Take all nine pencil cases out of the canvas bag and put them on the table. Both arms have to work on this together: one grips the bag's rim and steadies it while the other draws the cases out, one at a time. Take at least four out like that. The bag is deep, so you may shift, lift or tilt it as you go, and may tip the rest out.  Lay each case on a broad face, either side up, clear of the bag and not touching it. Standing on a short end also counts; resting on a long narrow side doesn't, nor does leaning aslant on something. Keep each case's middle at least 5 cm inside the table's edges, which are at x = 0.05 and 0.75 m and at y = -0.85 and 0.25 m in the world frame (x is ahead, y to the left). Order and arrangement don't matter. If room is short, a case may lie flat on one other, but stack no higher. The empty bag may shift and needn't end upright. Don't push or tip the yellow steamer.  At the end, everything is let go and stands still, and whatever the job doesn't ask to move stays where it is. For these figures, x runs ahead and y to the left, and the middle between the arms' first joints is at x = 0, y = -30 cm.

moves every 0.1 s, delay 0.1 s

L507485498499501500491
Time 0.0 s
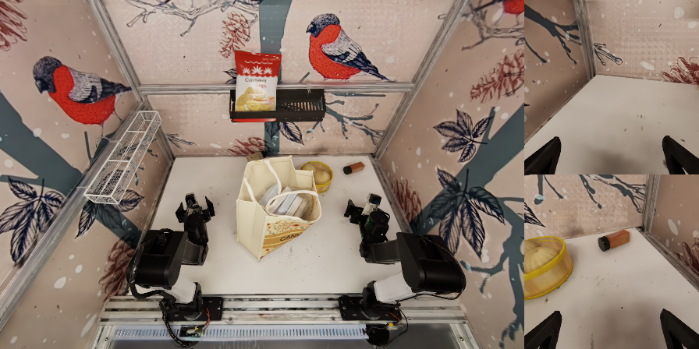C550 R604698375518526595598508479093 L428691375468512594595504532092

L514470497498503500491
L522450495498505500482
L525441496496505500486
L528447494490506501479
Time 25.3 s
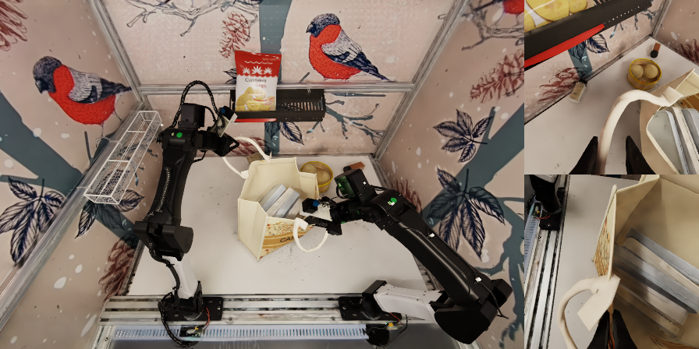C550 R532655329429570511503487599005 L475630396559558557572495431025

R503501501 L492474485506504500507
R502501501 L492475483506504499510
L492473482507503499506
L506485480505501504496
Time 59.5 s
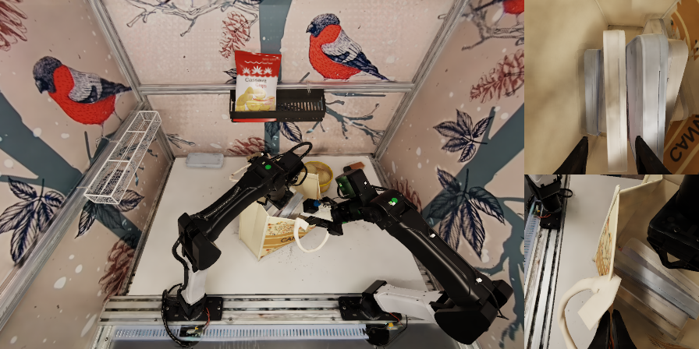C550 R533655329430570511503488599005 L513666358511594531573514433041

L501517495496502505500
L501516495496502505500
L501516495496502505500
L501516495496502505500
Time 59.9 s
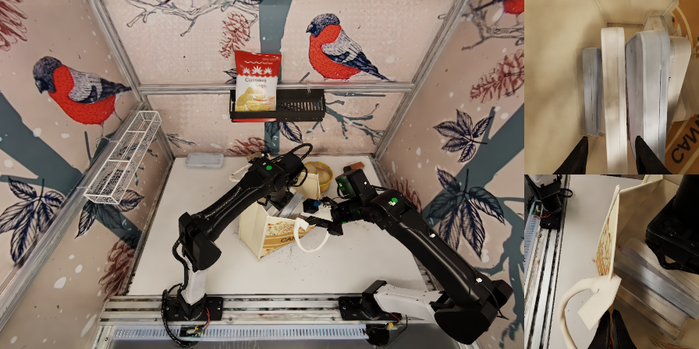C550 R533655329430570511503488599005 L513667358511595531572514432041

L501516495496502505500
L501516495496502505500
L501516495496502505500
L500516494496502505500
L500515495496501505500
L500511496497501504500
L499507497498500503500
L499504497
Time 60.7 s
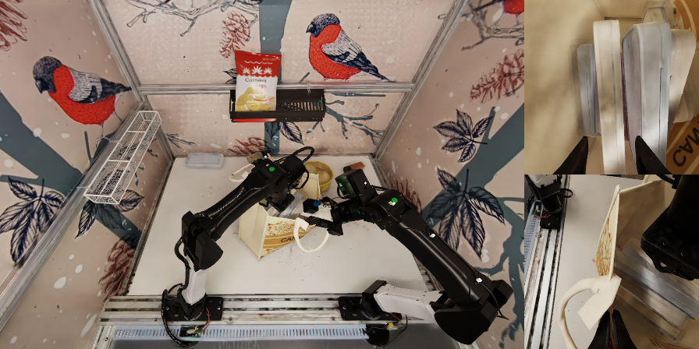C550 R533655329430570511503488599005 L513670357509595529571514431041

L498504497
L498504497
L498504497
L498504497
L498504497
L498504497
L498504498
L499502499
hold
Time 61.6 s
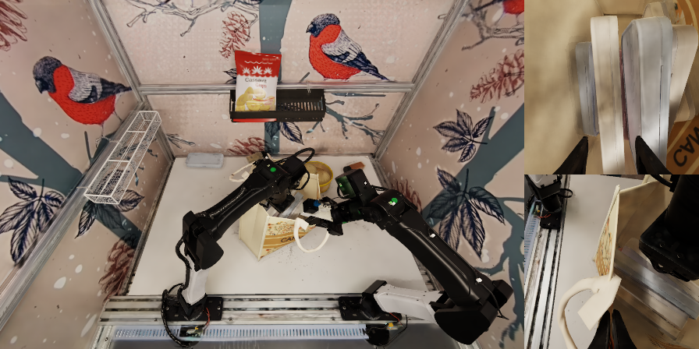C550 R533655329430570511503488599005 L513671357507596528570515430041

hold
hold
hold
hold
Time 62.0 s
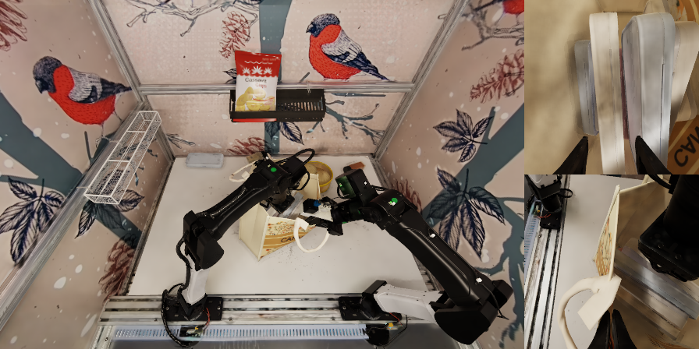C550 R533655329430570511503488599005 L513671357506596527570515430041

hold
hold
hold
hold
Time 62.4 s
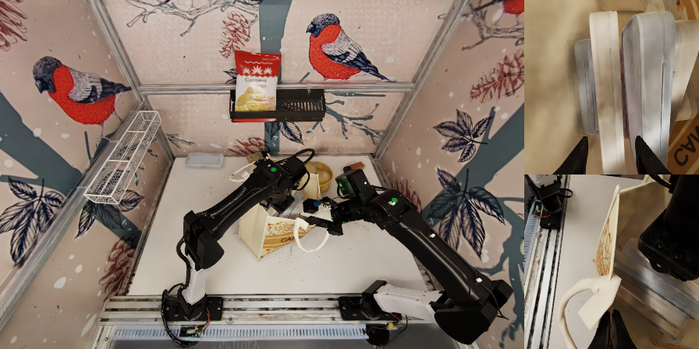C550 R533655329430570511503488599005 L513671357506596527570515430041

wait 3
L499509501
L498517502
L497518502
L498513503
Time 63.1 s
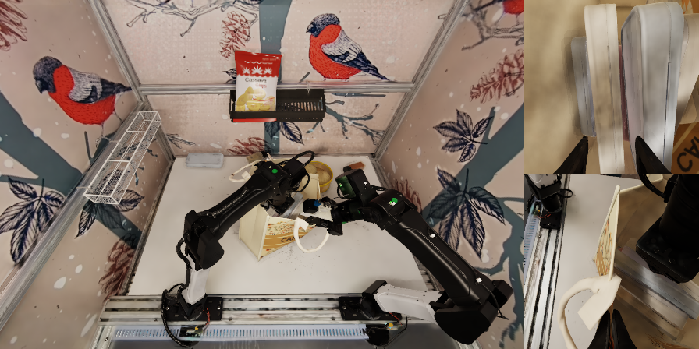C550 R533655329430570511503488599005 L513674357505596526570515430041

L500505504503501496500
L500505502503501495500
L501502500502501495500
L502501500501502496500
